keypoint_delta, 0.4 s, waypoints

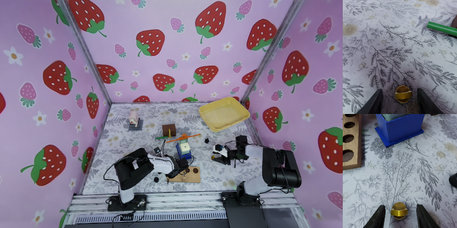R 280 874 376, -74 64 20, 25 -1 97, 43. L -77 881 355, -43 64 63, 82 -1 57, 47. Camera 911, 0 77 64, 100 0 0

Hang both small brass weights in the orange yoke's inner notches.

R497505498502500509500501494 L502502502497500496510500508
